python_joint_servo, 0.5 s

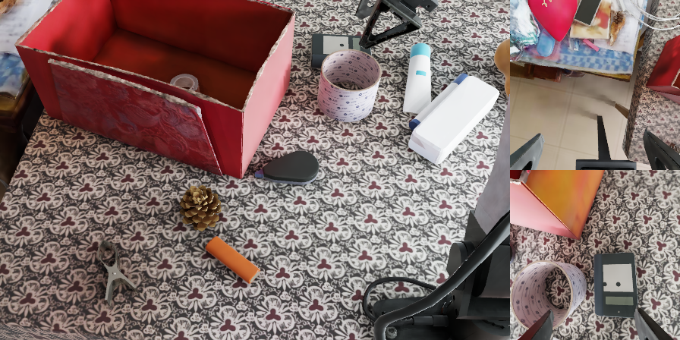R joints -7 121 97 -74 -33 -86, 386 -267 81, -3 56 -83, 97 -19 -16, 71. L joints 12 76 98 -84 5 11, 270 356 302, 48 1 -88, 1 -100 -1, 92. Camera -170 -71 555, 58 -5 -82, -9 -100 0
right.servo_j([-0.129, 2.114, 1.697, -1.283, -0.572, -1.493])
right.gripper.move(0.071)
left.servo_j([0.214, 1.329, 1.705, -1.470, 0.093, 0.195])
left.gripper.move(0.092)

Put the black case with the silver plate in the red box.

right.servo_j([-0.168, 2.175, 1.737, -1.262, -0.611, -1.614])
